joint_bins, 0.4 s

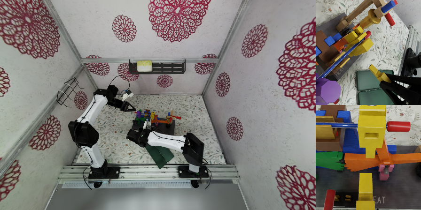R joints 69 102 81 -53 52 71, 260 -1 178, 81 -13 -57, -17 -99 -1, 14. L joints -8 108 110 -80 57 30, 352 108 272, -4 -85 -53, -69 -36 63, 40. Camera -118 -61 887, 64 -1 -77, -1 -100 0

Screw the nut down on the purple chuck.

124 128 127 135 126 121 0 128 128 128 128 128 128 117
